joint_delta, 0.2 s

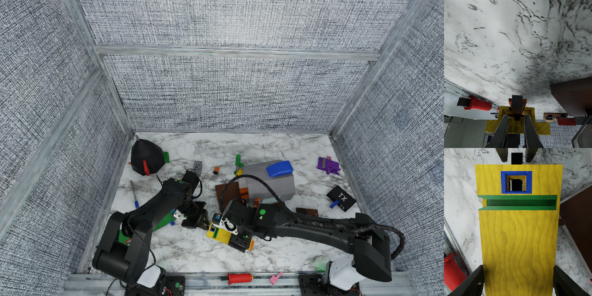R joints 64 96 67 -44 -1 -5, 153 23 83, 10 26 -96, 94 -35 1, 72. L joints -20 88 53 -57 31 -91, 192 136 75, -21 -48 -85, 94 -34 -4, 18. Camera -92 98 900, 63 -3 -78, -1 -100 3

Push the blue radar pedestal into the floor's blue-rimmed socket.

R498500501487496497490 L507488498493487508499
